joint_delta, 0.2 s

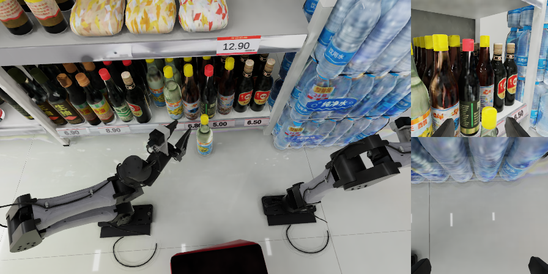R joints -85 92 93 -88 -27 -84, 102 -591 88, 46 1 -89, -1 -100 -2, 92. L joints -67 43 20 35 -28 4, 193 71 179, 77 -61 19, -62 -78 1, 49. Camera -168 22 787, 47 -3 -88, -7 -100 0

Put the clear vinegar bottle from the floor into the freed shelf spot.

L487545450592503503501
